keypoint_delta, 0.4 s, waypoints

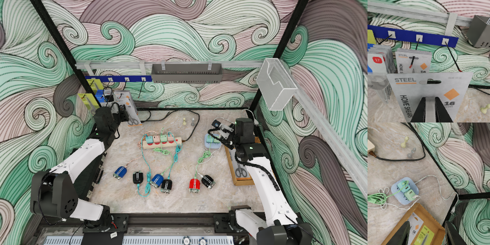R 201 621 455, -12 60 79, 60 -60 54, 46. L -329 582 593, 3 18 98, 99 -13 0, 12. Camera 883, -1 77 64, 100 1 0

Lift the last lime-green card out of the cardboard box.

R532508502512531458532558457 L475531505493500500504491501
